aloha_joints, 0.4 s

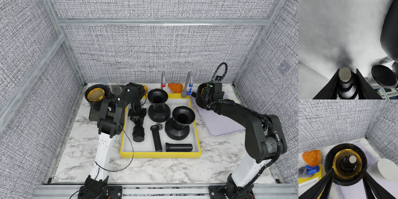R joints 9 101 67 1 26 15, 502 -299 165, 81 -32 -50, -36 -93 2, 64. L joints -19 138 116 -82 12 -12, 374 136 31, -30 -11 -95, -7 -99 14, 36. Camera -132 76 862, 64 0 -77, 0 -100 0
[-0.333, 2.414, 2.029, -1.432, 0.205, -0.217, 0.39, 0.162, 1.766, 1.168, 0.019, 0.456, 0.268, 0.68]

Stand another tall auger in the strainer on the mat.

[-0.333, 2.405, 2.157, -1.575, 0.204, -0.216, 0.00, 0.162, 1.766, 1.168, 0.019, 0.456, 0.268, 0.69]
